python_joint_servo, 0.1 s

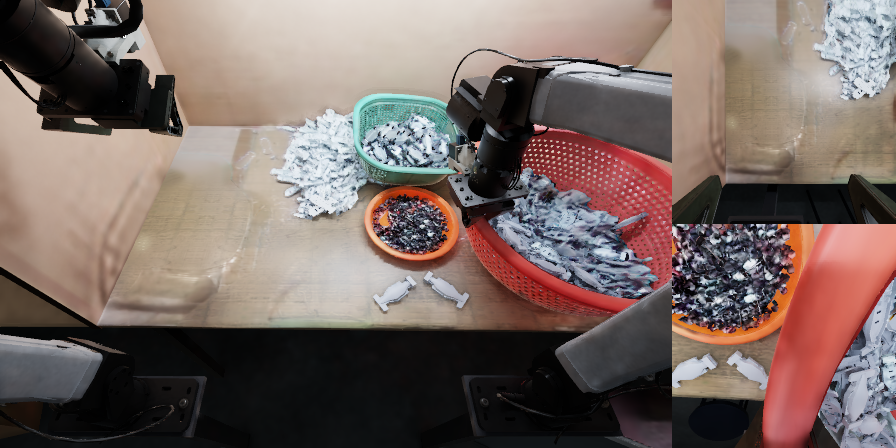R joints 18 91 72 -72 6 8, 264 -242 132, 1 -10 -99, 18 -98 10, 23. L joints -16 78 98 -84 -7 -14, 275 250 314, 45 0 -89, -2 -100 -1, 92. Camera -80 -4 568, 61 0 -79, 0 -100 0
right.servo_j([0.318, 1.595, 1.265, -1.261, 0.103, 0.138])
right.gripper.move(0.023)
left.servo_j([-0.282, 1.360, 1.715, -1.469, -0.125, -0.240])
left.gripper.move(0.092)

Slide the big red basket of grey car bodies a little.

right.servo_j([0.324, 1.614, 1.289, -1.270, 0.086, 0.134])
right.gripper.move(0.000)
